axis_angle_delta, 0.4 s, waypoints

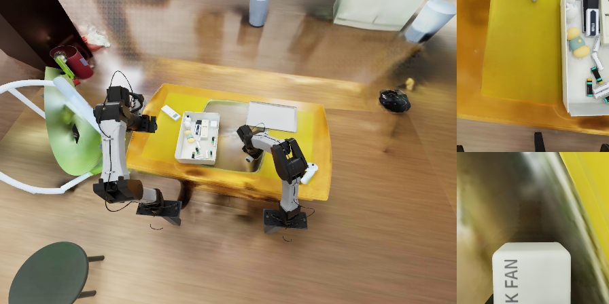R 347 -153 453, 27 -22 -94, -58 -81 2, 42. L 275 355 741, 44 -1 -90, 1 -100 2, 92. Camera -198 -32 1433, 48 2 -88, 8 -100 2

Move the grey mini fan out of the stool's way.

right position: 0.0 -0.2 4.3; rotation: 0.36 0.93 0.00 0.8; gripper: 3.7
left position: 0.0 0.0 0.0
